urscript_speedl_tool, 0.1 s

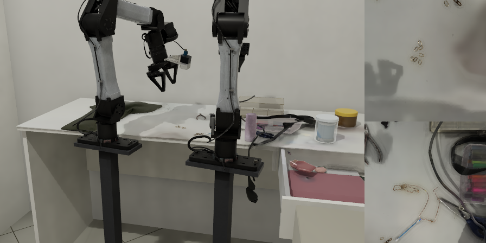R 189 195 1350, 9 90 43, 97 1 -23, 31. L -53 256 1364, 27 96 3, -38 14 -91, 94. Camera 429, 0 28 96, 100 0 0

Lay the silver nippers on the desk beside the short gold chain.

speedl(in_tool([0.036, -0.062, 0.074, 0.04, 0.00, -0.09]), a=5) # right
rq_move(174) # right
speedl(in_tool([-0.025, -0.008, -0.051, 0.09, 0.10, -0.27]), a=5) # left
rq_move(0) # left
